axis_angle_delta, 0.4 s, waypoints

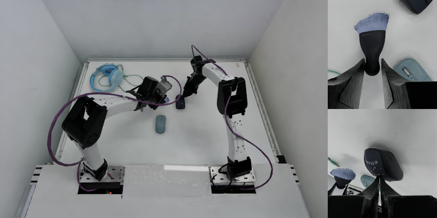R 426 -96 46, -3 44 -90, -39 -83 -39, 0. L 368 48 74, 51 -44 -74, -73 -68 -10, 25. Camera -110 13 856, 49 0 -87, 0 -100 0

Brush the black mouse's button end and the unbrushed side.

right position: -0.8 -1.1 -2.7; rotation: -0.91 0.41 0.02 5.5
left position: 6.4 1.0 0.1; rotation: -0.11 -0.40 -0.91 17.9; gripper: 0.0
